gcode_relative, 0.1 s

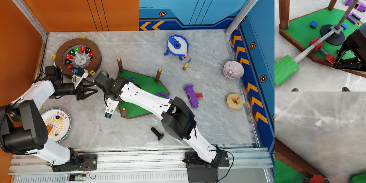R 312 125 41, 22 16 -96, 30 93 22, 14. L 341 223 102, 22 -87 -45, -87 -39 32, 46. Camera 33 21 837, 36 -1 -93, -3 -100 0

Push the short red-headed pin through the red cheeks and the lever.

T1 G91 G1 X0.0 Y0.0 Z0.0 A0.0 B0.0 C0.0 S0.0
T2 G91 G1 X0.0 Y0.0 Z0.0 A0.0 B0.0 C0.0 S45.7
